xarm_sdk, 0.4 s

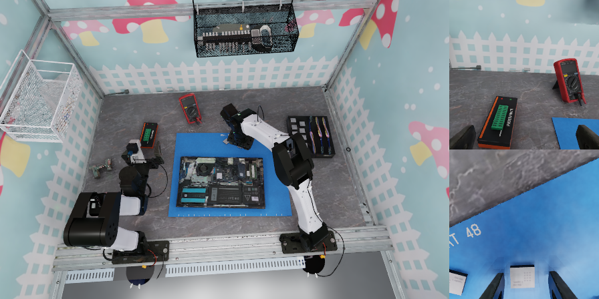R 416 -96 21, 17 -10 -98, -44 -90 2, 43. L 368 284 138, 100 -7 -5, -7 -99 8, 94. Camera -95 10 948, 47 -3 -88, -6 -100 0
right.set_servo_cartesian([416.0, -95.8, 21.2, 179.0, -11.4, -26.0])
right.set_gripper_position(391)
left.set_servo_cartesian([368.4, 283.7, 138.2, 124.8, -84.6, 51.4])
left.set_gripper_position(850)

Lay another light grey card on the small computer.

right.set_servo_cartesian([415.3, -94.6, 20.4, 178.9, -11.3, -25.8])
right.set_gripper_position(397)
left.set_servo_cartesian([368.4, 283.7, 138.3, 124.7, -84.6, 51.5])
